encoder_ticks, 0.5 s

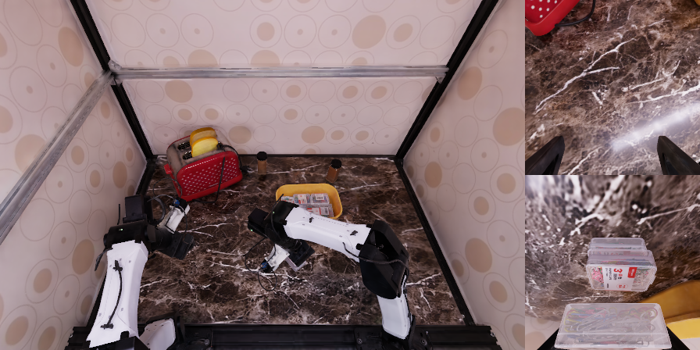R joints 56 116 94 -78 22 -68, 245 -53 103, 21 -34 -92, 82 58 -3, 68. L joints 13 62 53 -58 18 34, 243 306 173, 44 -22 -87, -43 -90 1, 87. Camera -123 64 895, 65 -1 -76, 0 -100 0
2686,3372,3119,1160,2295,1274,68,2190,2753,2652,1390,2250,2440,87

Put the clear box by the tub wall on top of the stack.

2684,3388,3086,1220,2298,1277,57,2190,2753,2652,1390,2250,2440,88
